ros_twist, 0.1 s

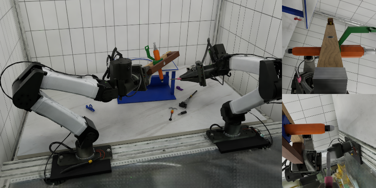R 164 -131 213, 14 97 -22, -22 -19 -96, 8. L 157 24 264, 71 -70 -1, 20 18 96, 24. Camera -759 259 685, 85 -19 -49, -22 -98 0

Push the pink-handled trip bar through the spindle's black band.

right_twist: {linear: {x: 0.010, y: 0.022, z: -0.012}, angular: {x: 0.00, y: -0.04, z: -0.04}}
right_gripper: {position: 0.000}
left_twist: {linear: {x: 0.000, y: 0.000, z: 0.000}, angular: {x: 0.00, y: 0.00, z: 0.00}}
left_gripper: {position: 0.000}
